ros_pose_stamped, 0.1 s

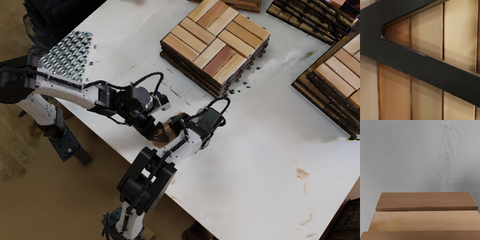R 347 -16 49, -1 70 -71, 0 -71 -70, 45. L 278 -22 71, 34 -65 -68, 1 -72 70, 94. Camera 112 -355 1125, 22 30 -93, 80 -60 0
right_pose: {position: {x: 0.3466, y: -0.0157, z: 0.0489}, orientation: {x: -0.925, y: -0.002, z: 0.006, w: 0.379}}
right_gripper: {position: 0.0452}
left_pose: {position: {x: 0.2782, y: -0.0225, z: 0.0706}, orientation: {x: 0.914, y: 0.067, z: 0.157, w: 0.369}}
left_gripper: {position: 0.0935}

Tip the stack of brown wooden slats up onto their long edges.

right_gripper: {position: 0.0324}
left_pose: {position: {x: 0.2784, y: -0.0222, z: 0.0731}, orientation: {x: 0.913, y: 0.069, z: 0.161, w: 0.369}}
left_gripper: {position: 0.0936}
